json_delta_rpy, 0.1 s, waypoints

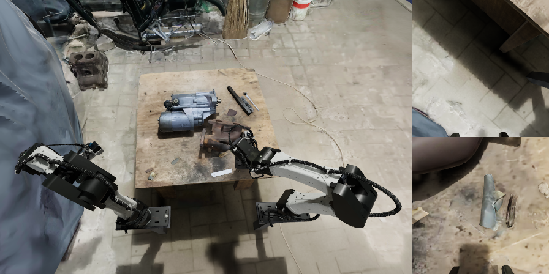R 216 -139 62, 50 -1 -87, -1 -100 0, 31. L 179 466 93, 30 -30 -91, -69 -72 1, 29. Camera -142 49 900, 48 -3 -87, -4 -100 1

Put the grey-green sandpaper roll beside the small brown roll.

{"right": {"position": {"x": 13.3, "y": -5.5, "z": -5.1}, "rotation": {"roll": -0.5, "pitch": -2.1, "yaw": -0.4}, "grip": 0.32}, "left": {"position": {"x": -0.7, "y": 0.0, "z": -0.6}, "rotation": {"roll": 0.1, "pitch": 0.0, "yaw": 0.1}}}
